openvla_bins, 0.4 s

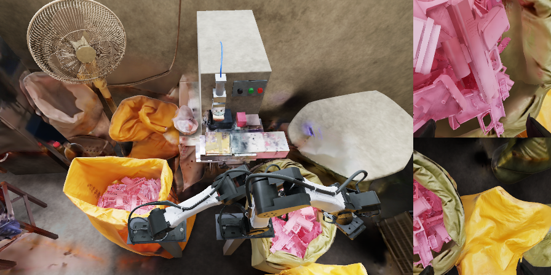R 499 321 803, 48 61 63, 42 47 -78, 69. L 356 369 1071, 55 75 35, 28 23 -93, 80. Camera 888, 1 -55 -84

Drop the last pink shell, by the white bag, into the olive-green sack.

128 128 128 128 128 128 193 127 100 85 126 127 130 222
